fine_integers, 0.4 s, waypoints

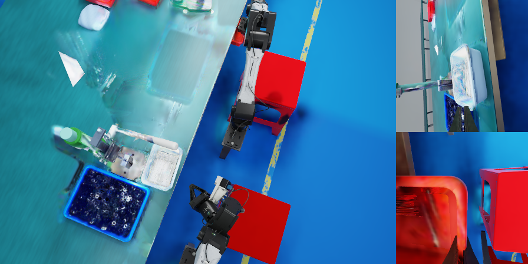R 115 -814 44, 15 -14 -98, -99 0 -15, 6. L 85 4 269, 73 -51 -46, -49 9 -87, 5. Camera 47 53 1251, 9 -24 -97, -94 -35 0
11499,-81388,4425,-21918,22184,-3284,590,8508,370,26906,-13246,19984,-13552,498

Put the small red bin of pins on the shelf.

11601,-81093,4256,-21817,22083,-3298,0,8521,388,26903,-13243,19975,-13548,530
